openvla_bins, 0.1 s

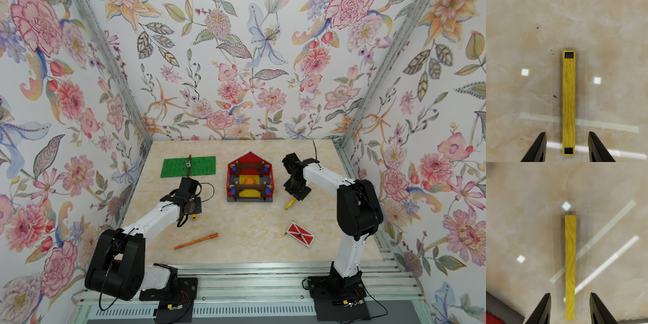R 242 155 941, 11 54 83, 69 56 -46, 34. L -225 195 893, -7 22 97, 99 -10 10, 35. Camera 872, 1 -65 -76

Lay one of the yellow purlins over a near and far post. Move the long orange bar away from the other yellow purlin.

128 130 130 127 128 128 93 128 128 128 128 128 128 101
